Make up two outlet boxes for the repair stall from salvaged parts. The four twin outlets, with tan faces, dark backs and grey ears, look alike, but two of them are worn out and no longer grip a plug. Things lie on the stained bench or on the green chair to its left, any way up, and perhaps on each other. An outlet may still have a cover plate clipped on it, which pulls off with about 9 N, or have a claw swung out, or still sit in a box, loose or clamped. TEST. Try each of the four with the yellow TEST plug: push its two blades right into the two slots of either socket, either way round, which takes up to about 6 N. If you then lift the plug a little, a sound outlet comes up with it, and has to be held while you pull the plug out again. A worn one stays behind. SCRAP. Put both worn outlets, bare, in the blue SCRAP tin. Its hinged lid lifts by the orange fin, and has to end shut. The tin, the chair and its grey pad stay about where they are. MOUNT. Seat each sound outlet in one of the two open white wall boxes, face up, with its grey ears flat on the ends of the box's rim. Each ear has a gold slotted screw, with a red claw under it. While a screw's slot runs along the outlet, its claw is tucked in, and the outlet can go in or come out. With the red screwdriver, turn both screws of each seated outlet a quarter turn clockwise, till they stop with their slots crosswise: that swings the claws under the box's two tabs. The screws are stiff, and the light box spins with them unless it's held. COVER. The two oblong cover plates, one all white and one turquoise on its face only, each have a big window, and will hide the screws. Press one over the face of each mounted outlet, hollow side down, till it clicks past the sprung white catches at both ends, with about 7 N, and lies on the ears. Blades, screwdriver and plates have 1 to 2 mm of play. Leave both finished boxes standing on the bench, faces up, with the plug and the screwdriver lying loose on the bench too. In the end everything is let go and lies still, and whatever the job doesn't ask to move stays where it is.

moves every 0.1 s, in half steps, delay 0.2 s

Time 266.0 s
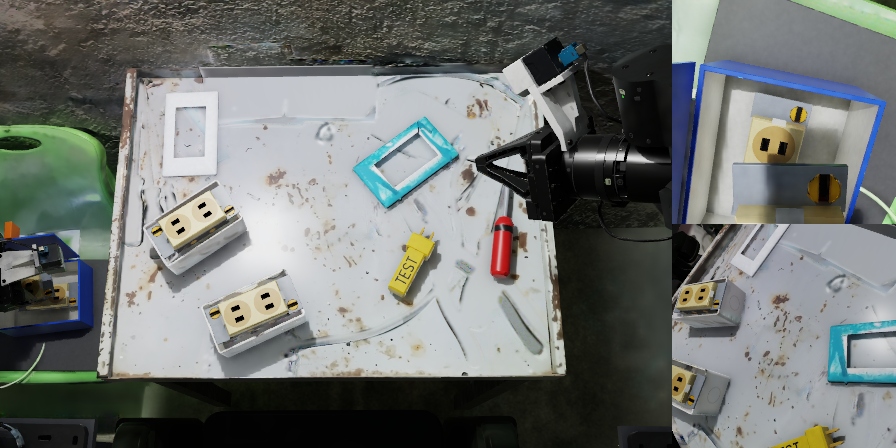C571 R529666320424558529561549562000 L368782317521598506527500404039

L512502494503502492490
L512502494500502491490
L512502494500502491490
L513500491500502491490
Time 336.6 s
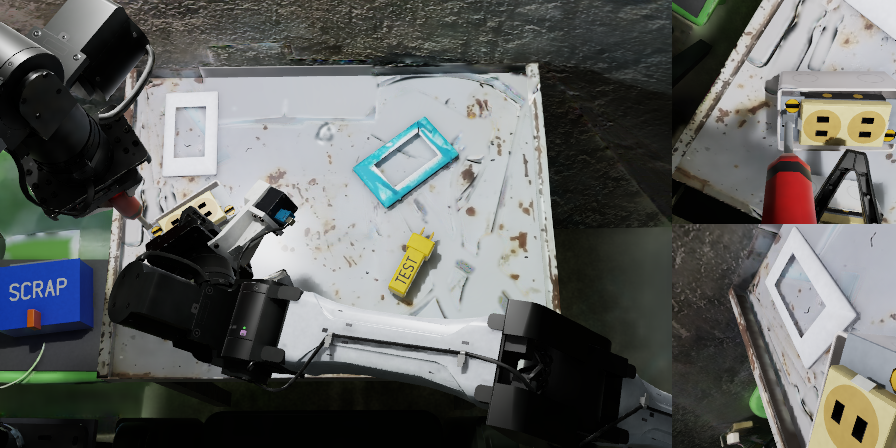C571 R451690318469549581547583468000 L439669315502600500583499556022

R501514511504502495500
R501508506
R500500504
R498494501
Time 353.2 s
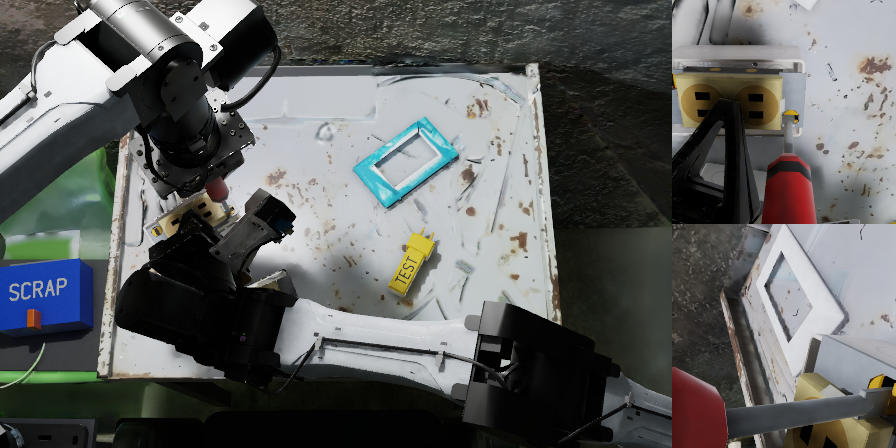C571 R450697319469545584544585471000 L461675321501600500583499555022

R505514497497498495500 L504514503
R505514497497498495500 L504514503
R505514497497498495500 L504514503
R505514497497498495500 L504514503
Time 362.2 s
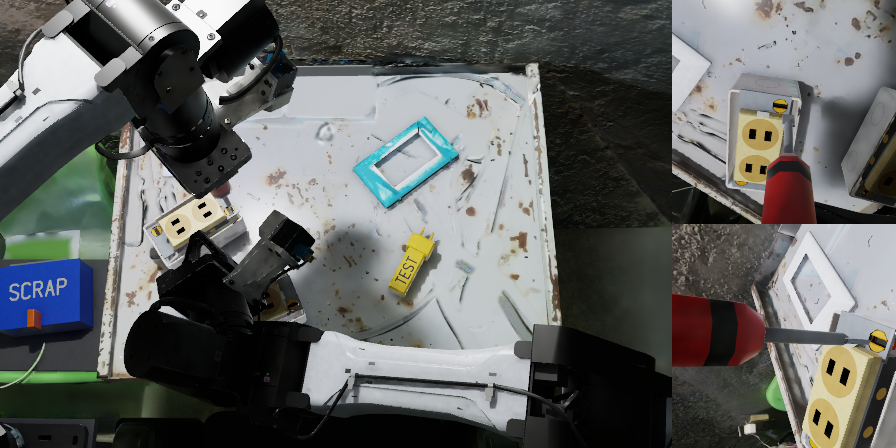C571 R458685305466542584545586475000 L463668318500600500572500430022

R554494418510492506500 L476478409500384500490
R552492417511492508500 L476494411498380501490
R547488422511492508500 L479504416500378500490
R531498450508494507500 L484510425500386500490
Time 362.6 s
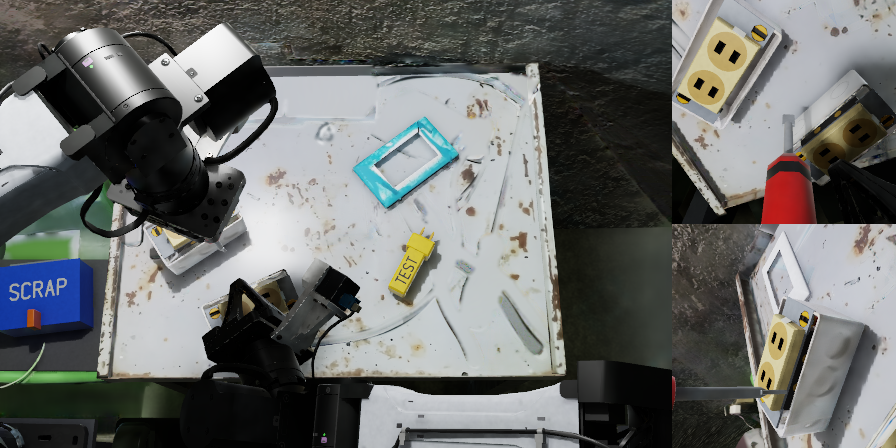C571 R469687292462539584548586482000 L461665303501600499596499473022

R518508477507498505500 L486510433502394499490
R496520513505500504500 L488510455504414498490
R485530537 L485510467504432498490
R478536545 L486512487504454500490
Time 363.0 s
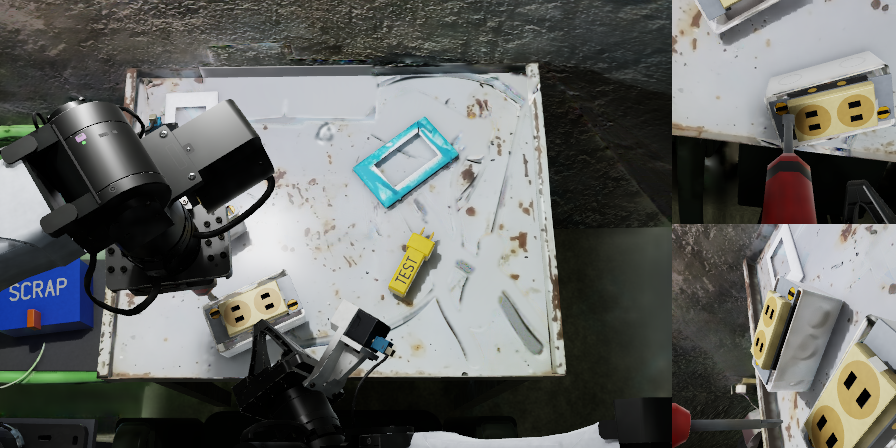C571 R473686285458535583546588486000 L460667291500600498598500521022

R477552543 L485514497503472501490
R478556523 L487510500503484501490
R479546507497496495500 L486504498503492501490
R479532498496496497500 L486500498
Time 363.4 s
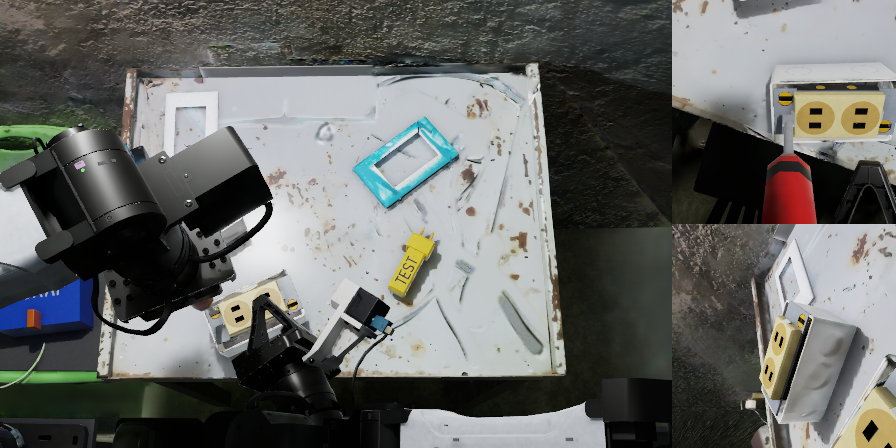C571 R473688292460533585544589487000 L460669290501600498593499538022

R480528497 L485498497
R482530496 L484498495
R483534498496496497500 L482498496
R487530496 L485498497
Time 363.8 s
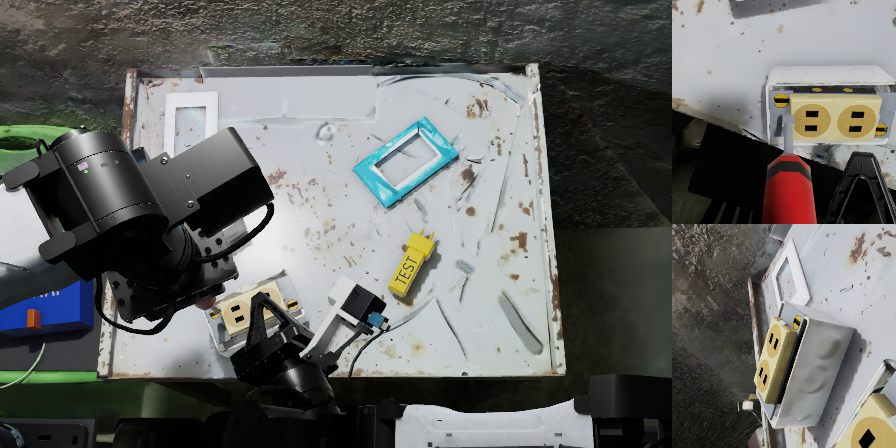C571 R472688292459533585544589487000 L460669290502600499592499539022

R492518497 L488498499
R495504498 L491500500
R496496500 L494502501
R498496501 L494502501
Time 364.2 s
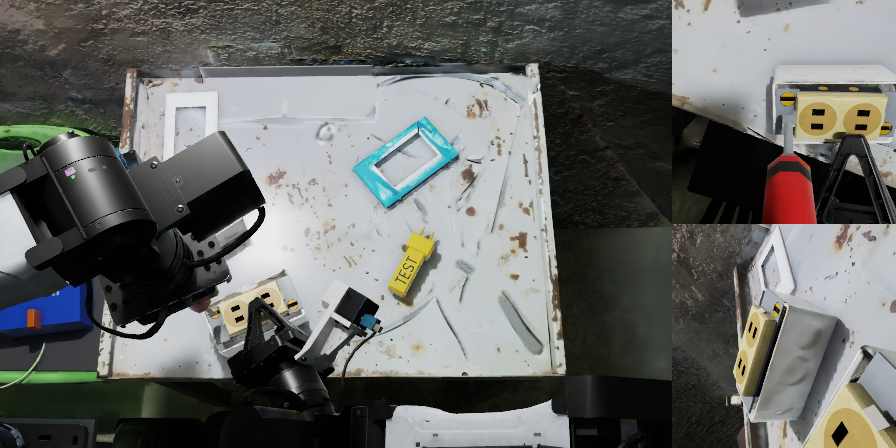C571 R471692292459535584546588486000 L459669289502600499592498539022

L496500500
L496500500
hold
hold
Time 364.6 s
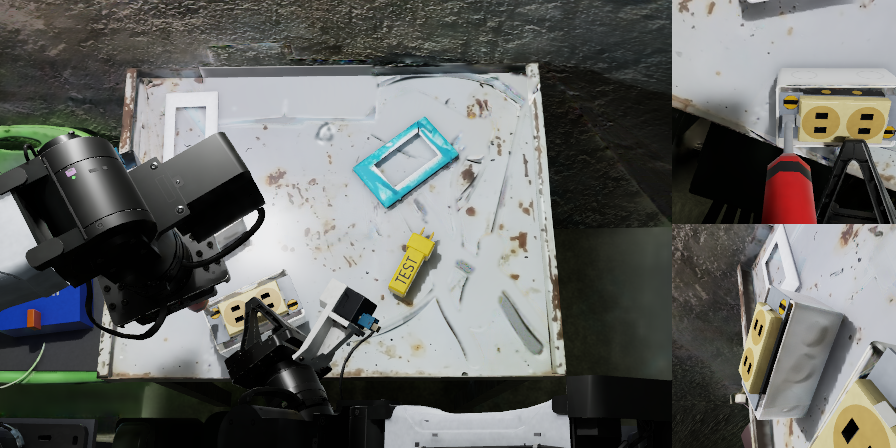C571 R470692292458535584545588486000 L458669290501600500592499540022

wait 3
R500512500
R498524501
R498534501
R501538502
R501534502
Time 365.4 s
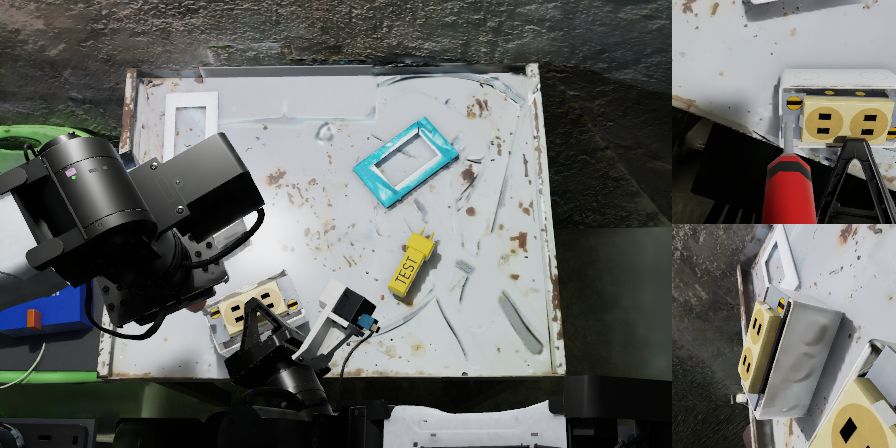C571 R470694292458535584545588486000 L458669290501600500592500540022

R503530501
R504524500
R507518501
R509520500
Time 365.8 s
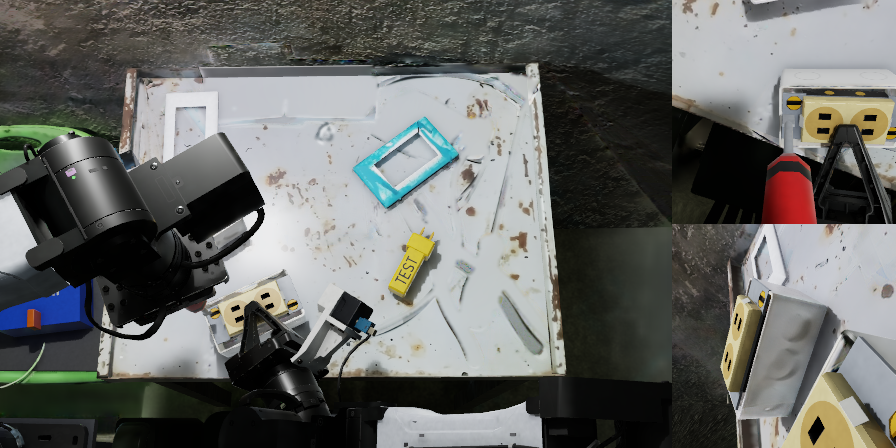C571 R469697292458534584544589486000 L458669290501600500592500540022

R509520500
R509520500
R510520502501500493500
R512520501501500493500
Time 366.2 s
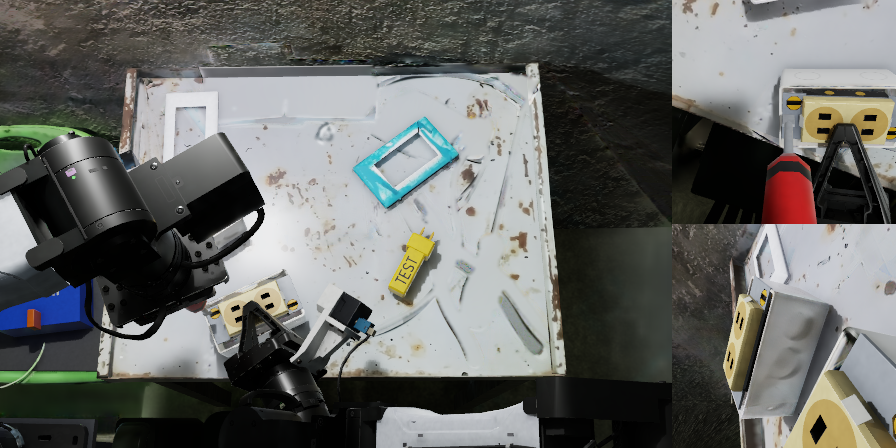C571 R469697292457533584543589486000 L458669290501600500592500540022

R510518502501500493500
R509518500500500491500
R509518500500500491500
R509518500500500491500
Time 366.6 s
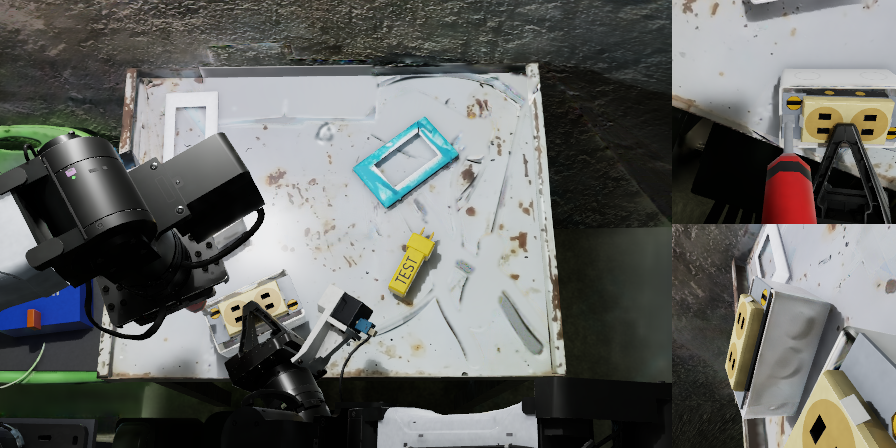C571 R469697292457533584541590486000 L458669290501600500592500540022

R509516500500500491500
R509516500500500491500
R509516500500500491500
R509514500501500493500
R509514500501500493500
R507514501501500493500
R506514499501498493500
R506514499501498493500
R506514499499498494500
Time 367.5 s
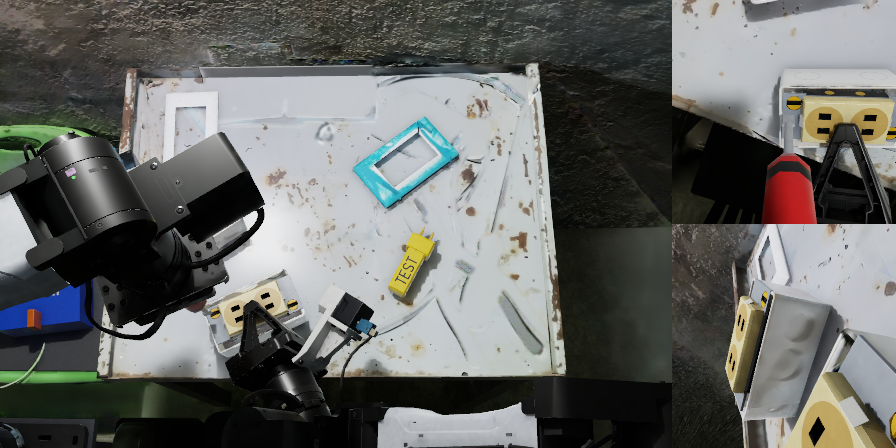C571 R469697292457532585541590487000 L458669290501600500592500540022

R504514500499498494500
R504514500498498492500
R504514500499498494500
R504514500499498494500
R504514500499498494500
R504514500499500494500
R504514500499500494500
R504512500499500494500
R504514500499500494500 L501504502
R504514500499500494500 L502508504
R504512500499500494500 L501512506
R504514500499498494500 L504516507
R504514500499498494500 L503520505
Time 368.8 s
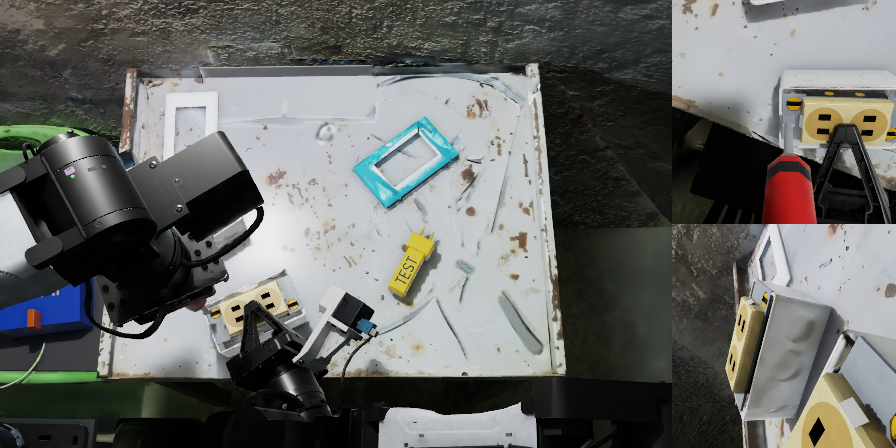C571 R469697292457532585542590487000 L458669290501600500592499540022

R504514498499500494500 L501524502
R504514500499500494500 L500524500
R504514500499500494500 L499520498
R504514498499500494500 L499516498
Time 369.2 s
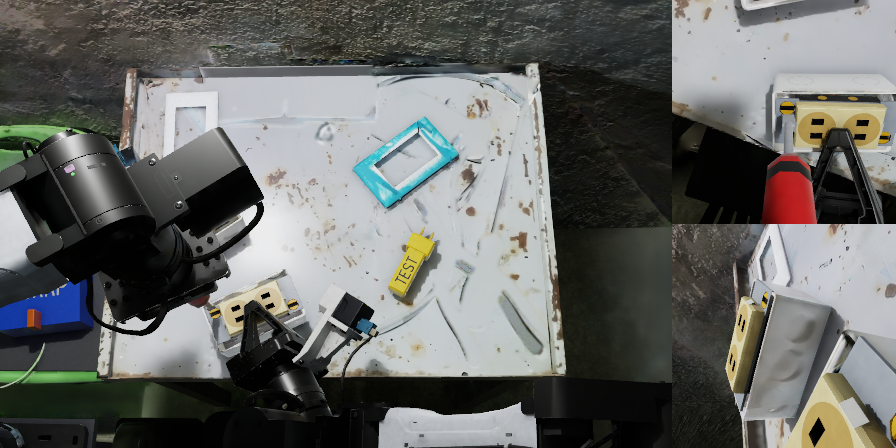C571 R469697292457532585542590487000 L458670291502600500592498540022

R504512500499500494500 L499516498
R504512500499500494500 L496516497
R504514500499500494500 L496516497
R504514498499500494500 L496512497
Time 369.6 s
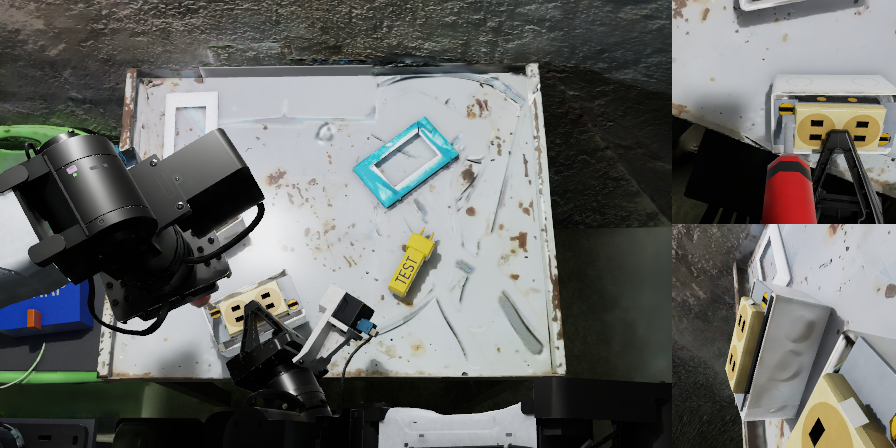C571 R469697292457532585542590487000 L458670291502600500592498540022

R504514498499498494500 L500506500
R504512500497500495500 L502504499
R504514498499498494500
R504514498497498495500
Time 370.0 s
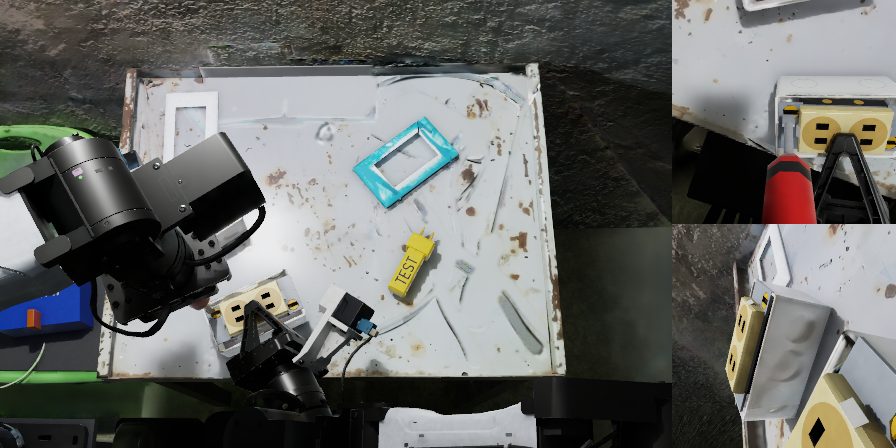C571 R469697292457532585542590487000 L458671291501600500592499540022

R504514498499500494500
R504514498499500494500
R504514500497500495500
R504512498497498495500 L504506500
R504514498499498494500 L509508500
R504514498497498495500 L509512500
R504512498497498495500 L506514499
R504514498497498495500 L504516498
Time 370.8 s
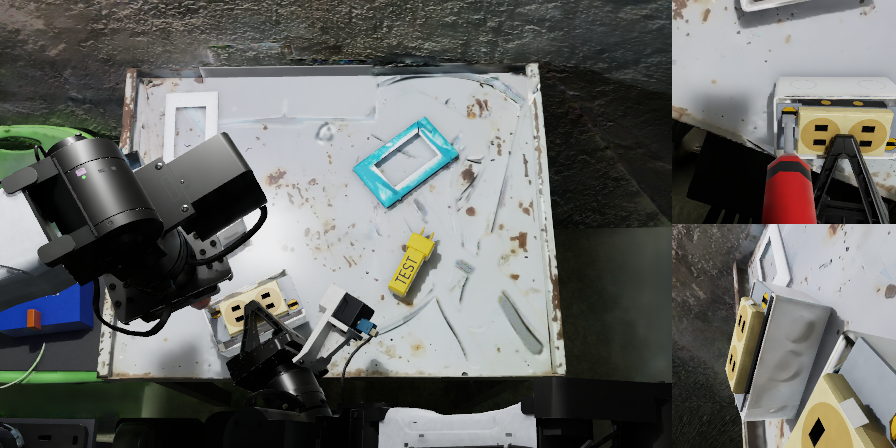C571 R469697292457532585542590487000 L459672291501600500592499540022

R504514498497498495500 L504516498
R504514498497498495500 L504516498
R504514498497498495500 L502516499
R504514498497498495500 L502514499
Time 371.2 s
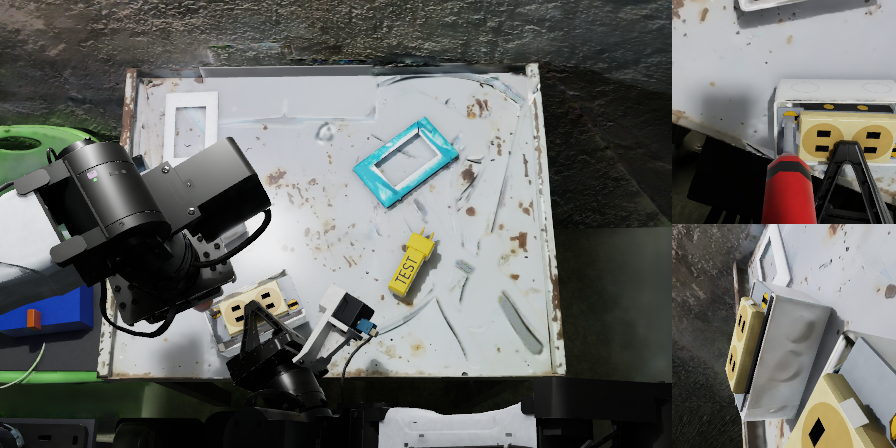C571 R469697292457532585542590487000 L458675291501600499592500540022

R504514498497500495500 L502514499
R504512498497498495500 L502514499
R504512498497498495500 L502514499
R504512498497498495500 L502514499
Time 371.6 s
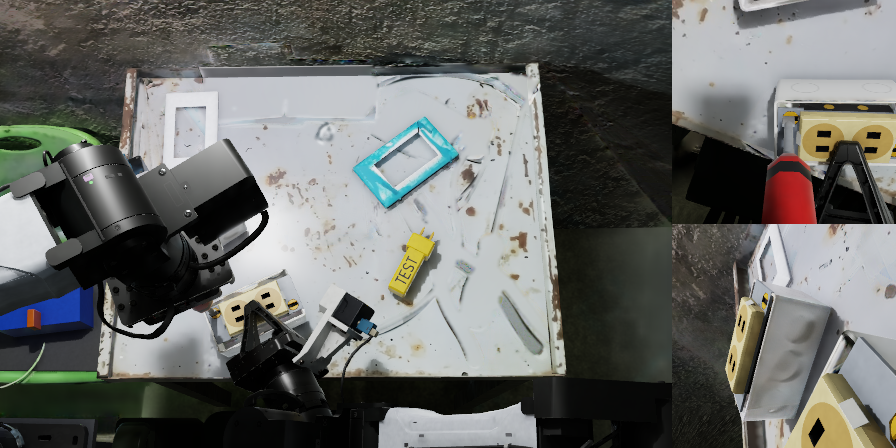C571 R469697292457532585542590487000 L458675291501600500592499540022

R504512498497498495500 L501514497
R504512498497498495500 L501514497
R504512498497500495500 L502514499
R504512498497500495500 L502514499
R504512498497498495500 L502514499
R504512498499498494500 L500514500
R504514498499498494500 L500514500
R504514498499500494500 L500514500
R504512498497498495500 L502514499499516503490
R504512498497498495500 L504512498501532502490
R504512498497498495500 L504512500502562504490
R504512498499498494500 L504512500504584503490
R504514498499498494500 L503512501504604503490
R504512498497498495500 L502512504504616503490
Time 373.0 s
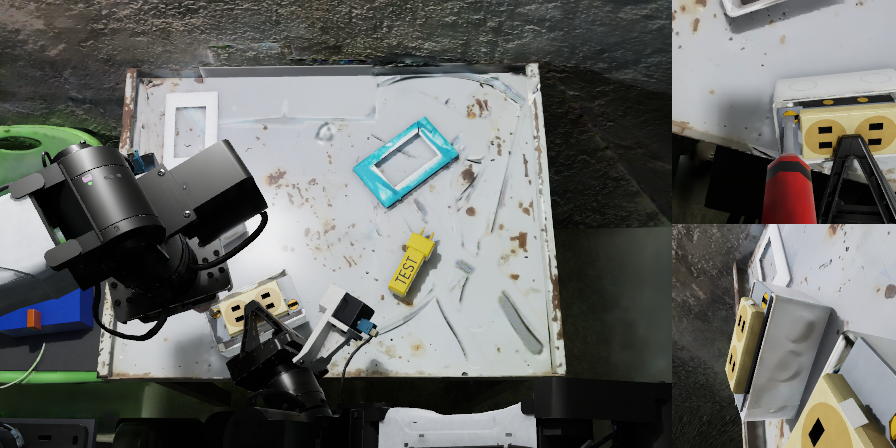C571 R469697292457532585542590487000 L458675290501600500598499520022

R504512498497500495500 L502512504504622503490
R504512498499498494500 L502512504504626503490
R504512498499498494500 L504512503504626503490
R504512498497498495500 L504512503502626504490
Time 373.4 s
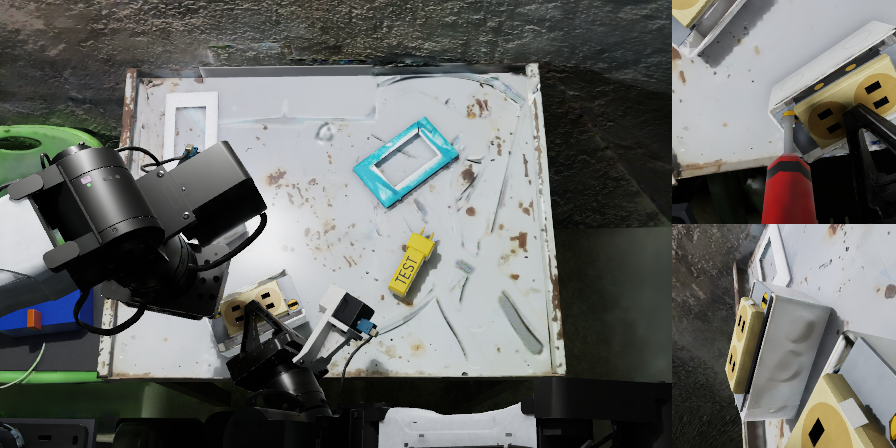C571 R469697292457532585542590487000 L458675291501600500594499466022

R504512498497498495500 L504512503501618502490
R504514498499498494500 L504512503501610502490
R504512498499498494500 L504512503501594502490
R504512498497498495500 L504512500501580502490
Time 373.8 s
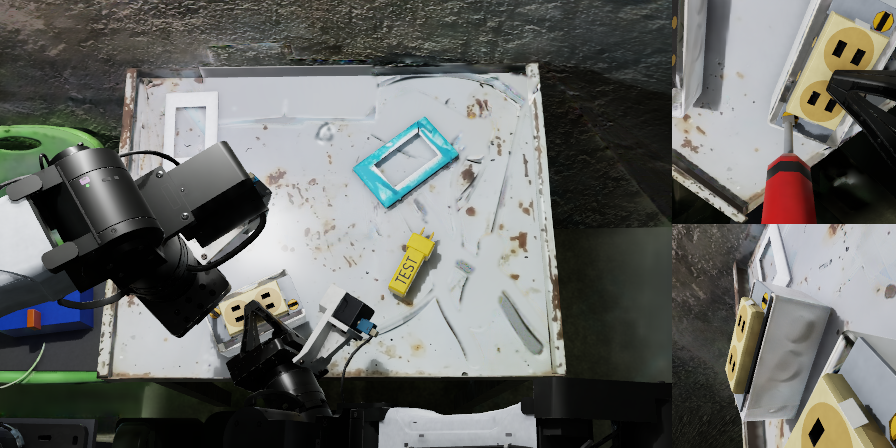C571 R469697292457532585542590487000 L458675291501600501561500421022

R504512498497498495500 L504512500498570501490
R504512498497498495500 L504512500498564501490
R504512498499498494500 L504510500498542501490
R504512498499498494500 L504508500498524501490
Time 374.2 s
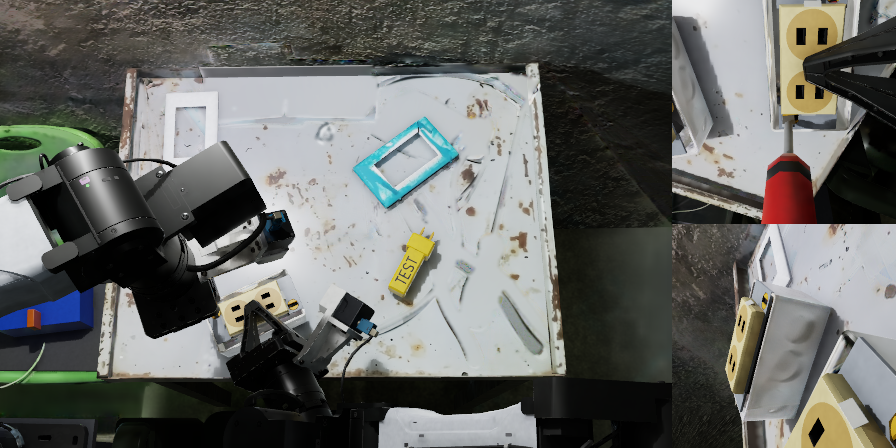C571 R469697292457532585542590487000 L458675291501600501529501404022

R504512498497498495500 L504502498498498501490
R504514498497498495500 L504496498498480501490
R504512498499498494500 L504478498497472499490
R504514498499498494500 L506462499497468499490
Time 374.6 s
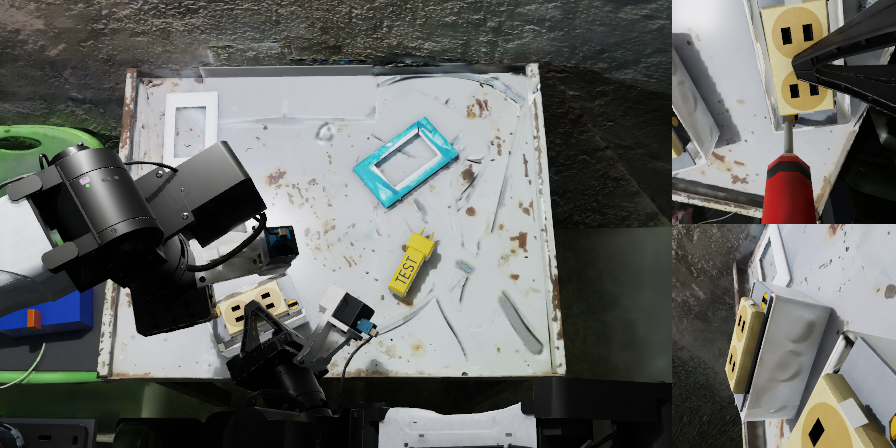C571 R469697292457532585542590487000 L458675291501600501525501403022

R504514498497498495500 L513456504499460498490
R504512498497498495500 L520456508501454497490
R504512498497498495500 L524462512499444498490
R504514498499498494500 L526468516500436500490
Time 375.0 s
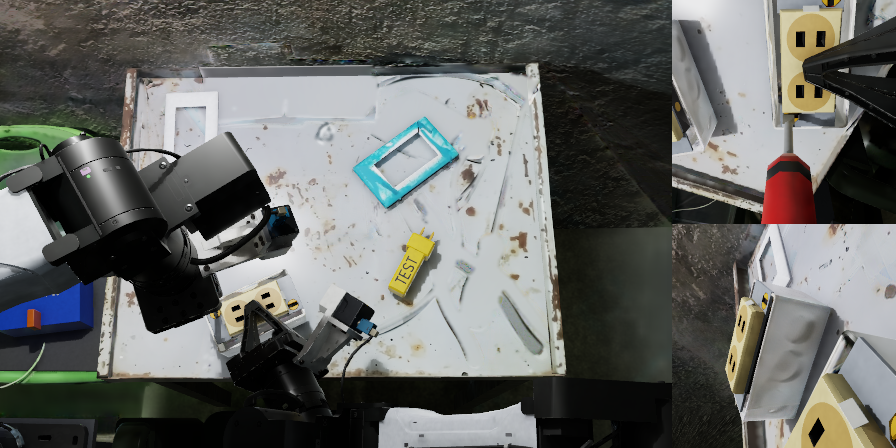C571 R469697292457532585542590487000 L460671292501600501540501409022

R504512498497498495500 L529468517500432500490
R504512498497498495500 L529466517500430500490
R504514498499498494500 L528466515502428499490
R504512498497498495500 L527468513502428499490
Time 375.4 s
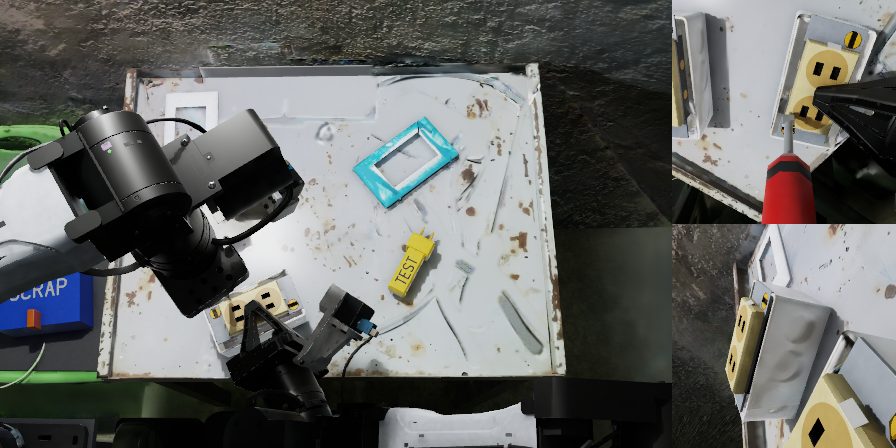C571 R469697292457532585542590487000 L465668295500600501566501425022

R504512498497498495500 L525474510500428500490
R504512498497498495500 L524476508500426500490
R504512498497498495500 L528482501500428500490
R504514498499498494500 L529484494500428500490
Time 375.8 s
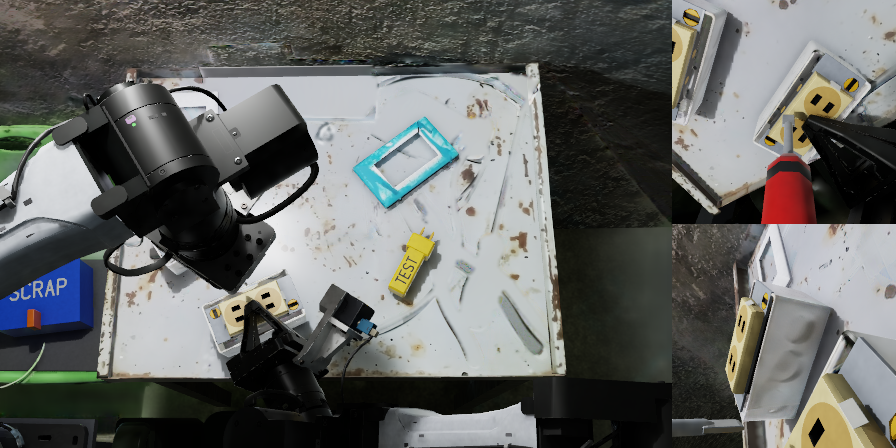C571 R469697292457532585542590487000 L469665298500600501587500451022

R504512498497498495500 L530488489500428500490
R504512498497498495500 L531492486502426499490
R504514498497498495500 L532496483501426497490
R504512498497498495500 L536498482503426496490
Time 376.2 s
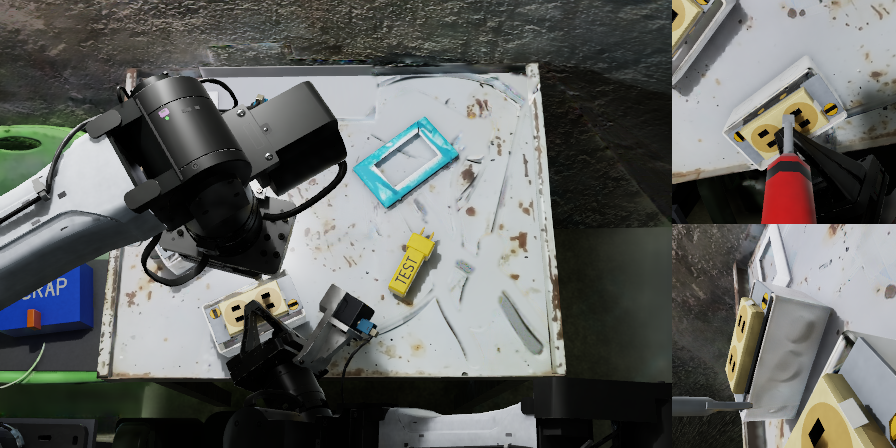C571 R469697292457532585542590487000 L474665297499600500598501483022

R504512498497498495500 L537500481503426496490
R504514498497498495500 L542500481503426494490
R504512498497498495500 L536502486503436494490
R504514498499498494500 L531502491503446494490
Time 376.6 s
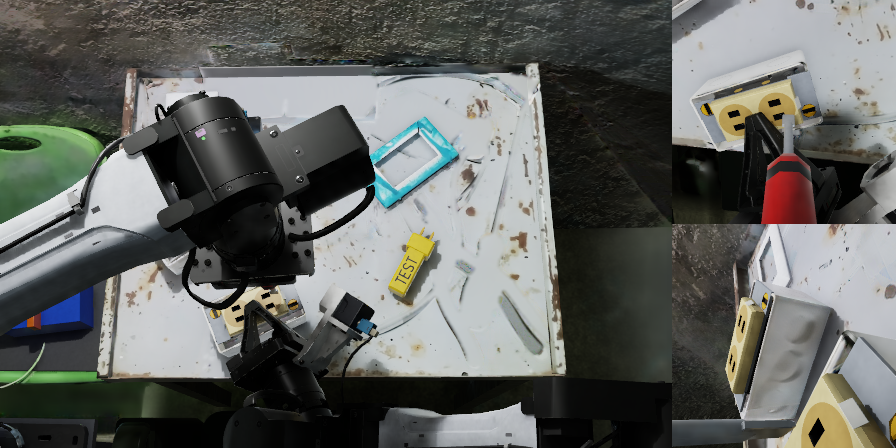C571 R469697292457532585542590487000 L478667294498600500599502516022

R504512498497498495500 L521504501503462494490
R504512498497498495500 L513506507502476495490
R504514498499498494500 L507504505501486497490
R504512498497498495500 L504502503502492499490
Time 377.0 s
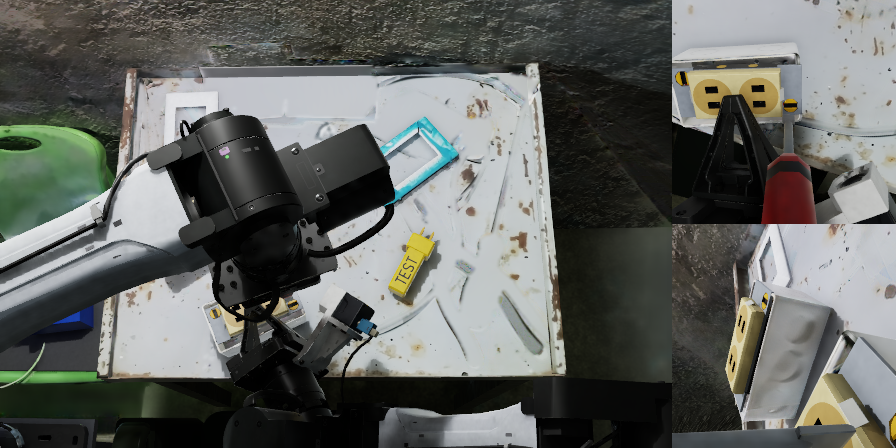C571 R469697292457532585542590487000 L481669293500600501593500536022

R504512498497498495500 L504498500
R504514498497498495500 L504498498
R504514498497498495500 L502498499
R504512498497498495500
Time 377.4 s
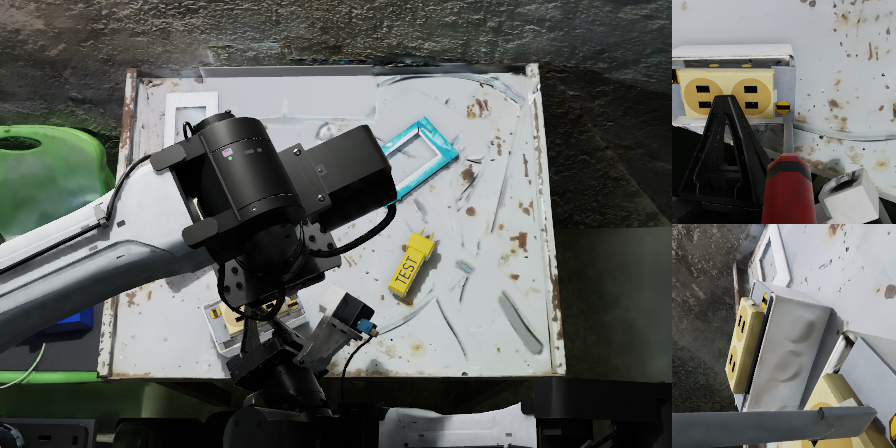C571 R469697292457532585542590487000 L482669293501600501592499538022

R504512498497498495500
R504514498499498494500
R504512498497498495500
R504514498497498495500
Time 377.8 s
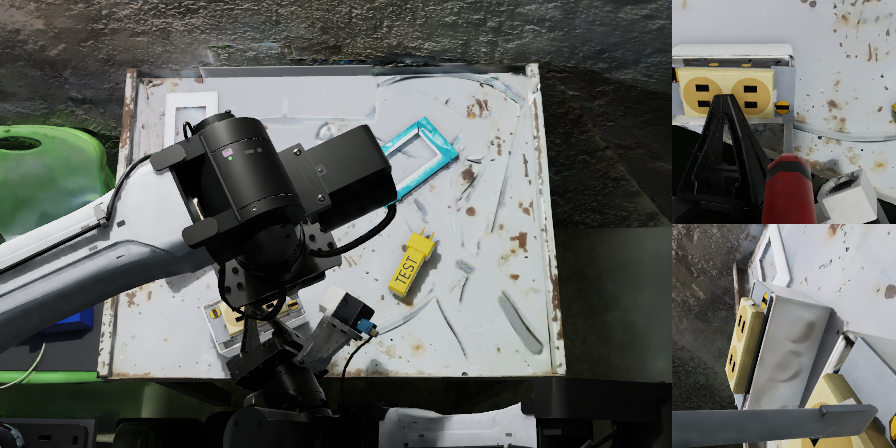C571 R469697292457532585542590487000 L482669293501600501592499539022

R504514498497498495500
R504512498497498495500
R504512498497498495500
R504514498499498494500 L500496500
R504512498497498495500 L500496500
R504512498497498495500
R504514498497498495500
R504514498499498494500
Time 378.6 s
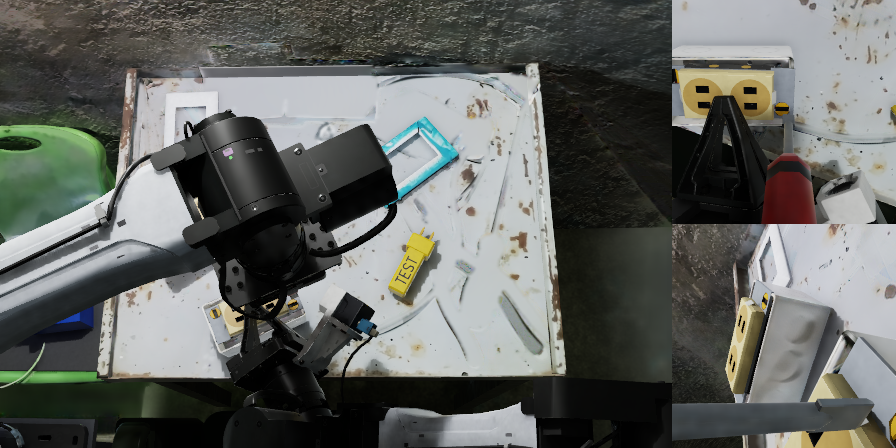C571 R469697292457532585542590487000 L482669294501600502592499540022

R504512498497498495500
R504512498497498495500 L501504497
R504514498497498495500 L500508496
R504512498497498495500 L499512494
R504512498497498495500 L499516494
R504514498497498495500 L500516496
R504512498497498495500 L501514497
R504512498497498495500 L502508499
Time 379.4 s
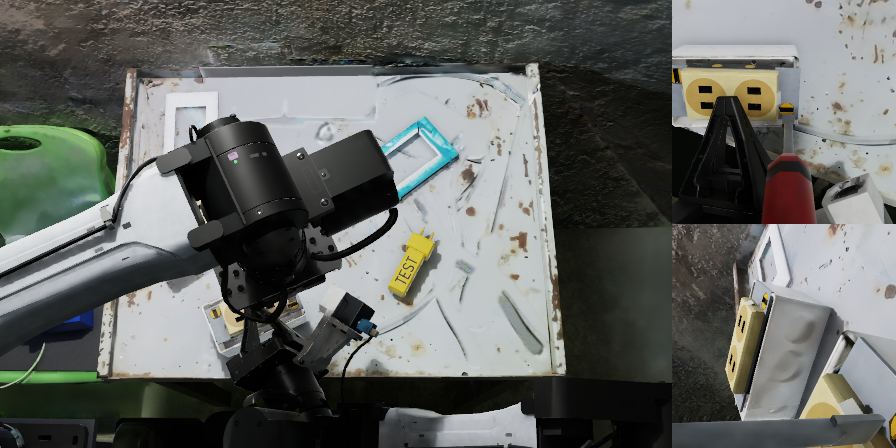C571 R469697292457532585542590487000 L481671293499600501592501539022

R504514498499498494500 L501504497
R504512498497498495500
R504512498497498495500
R504512498497498495500
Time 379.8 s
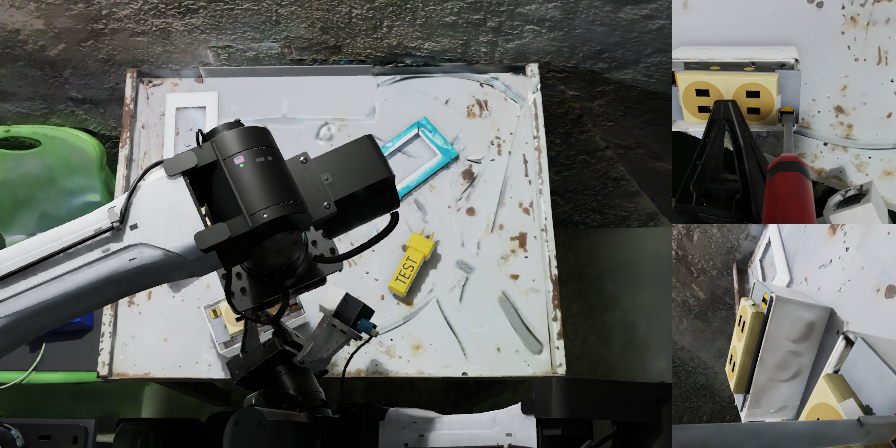C571 R469697292457532585542590487000 L482672293499600501592500539022

R504514498499498494500
R504514498497498495500 L499494498
R504512498497498495500 L500490500
R504512498497498495500 L500488500
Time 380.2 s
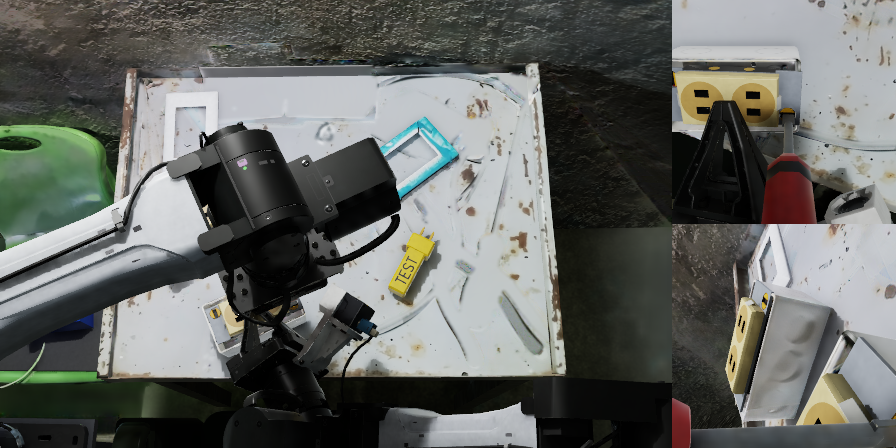C571 R469697292457532585542590487000 L482674293499600501592501539022

R504514498499498494500 L498490501
R504512498497498495500 L497496499
R504512498497498495500
R504512498497498495500
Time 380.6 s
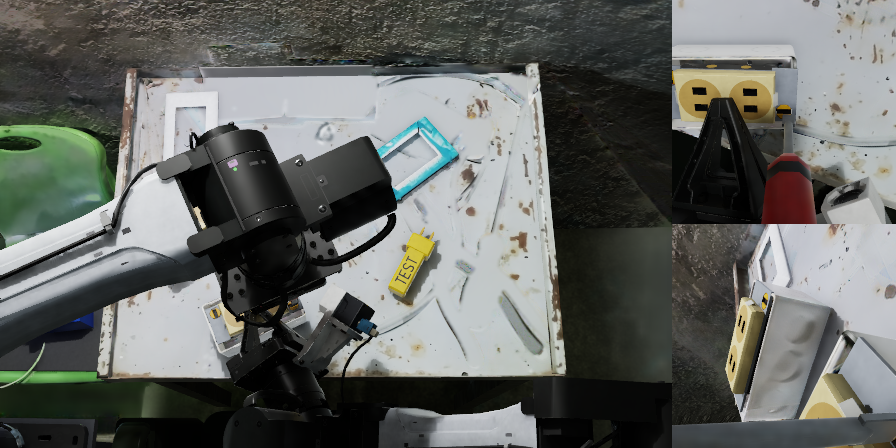C571 R469697292457532585542590487000 L482672293501600502592498539022

R504514498499498494500
R504512498497498495500
R504512498497498495500
R504512498497498495500 L500506500
R504514498497498495500 L498510501
R504512498497498495500 L497512499
R504514498499498494500 L500512500
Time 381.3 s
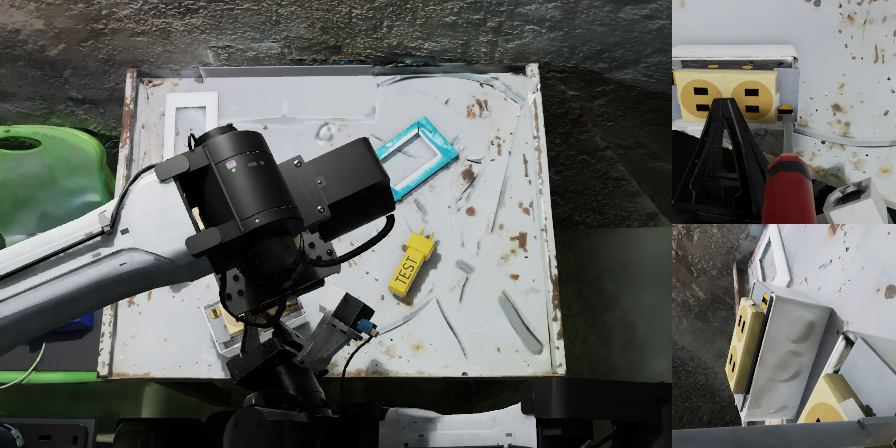C571 R469697292457532585542590487000 L481673293500600501592499539022

R504512498497498495500 L501508502
R504512498497498495500 L501508502
R504512498497498495500 L501510502
R504512498497498495500 L501516502
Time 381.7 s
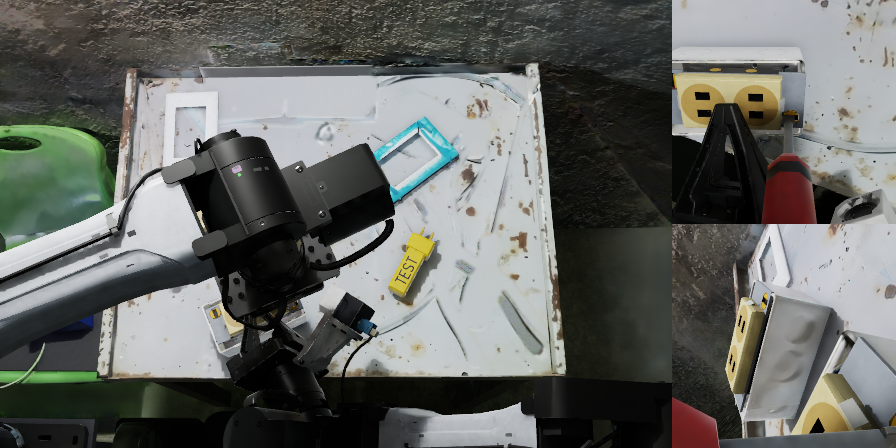C571 R469697292457532585542590487000 L481674292500600501592500539022

R504512498497498495500 L503516501
R504514498497498495500 L503514501
R504512498497498495500 L504514503
R504512498497498495500 L504514503
